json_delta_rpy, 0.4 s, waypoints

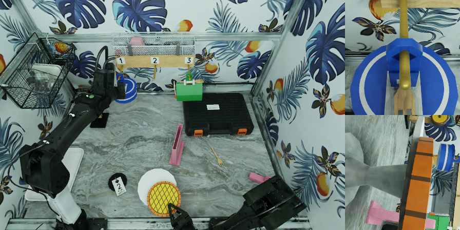R 57 -56 100, 81 56 -18, 10 16 98, 34. L 519 188 294, 87 0 -50, 0 -100 0, 48. Camera -127 -58 898, 63 0 -78, -1 -100 0

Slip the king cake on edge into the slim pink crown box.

{"right": {"position": {"x": 0.3, "y": 2.6, "z": 6.0}, "rotation": {"roll": 1.0, "pitch": 1.0, "yaw": 1.2}}, "left": {"rotation": {"roll": 0.0, "pitch": -0.1, "yaw": 0.0}, "grip": 0.52}}
